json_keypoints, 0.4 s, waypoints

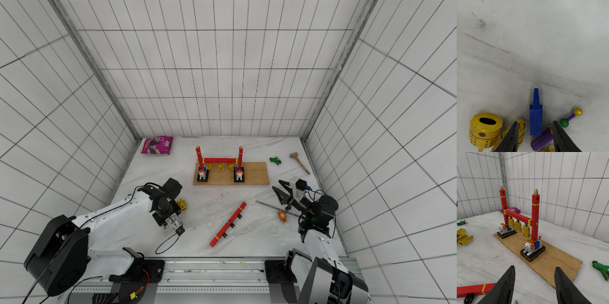R 277 -266 187, 74 67 -4, 67 -74 0, 42. L 192 202 34, 1 0 -100, -70 72 -1, 38. Camera -47 -62 794, 64 1 -77, 0 -100 -1
{"right": {"points": [188.0, -346.5, 191.5, 256.2, -243.1, 187.2, 297.6, -289.0, 187.3]}, "left": {"points": [190.6, 201.5, 153.7, 171.8, 222.7, 33.5, 212.4, 181.1, 33.9]}}

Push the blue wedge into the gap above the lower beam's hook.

{"right": {"points": [188.0, -346.6, 191.5, 256.2, -243.2, 187.1, 297.5, -288.8, 187.2]}, "left": {"points": [192.3, 201.7, 132.2, 173.3, 222.3, 11.9, 214.1, 180.3, 12.5]}}
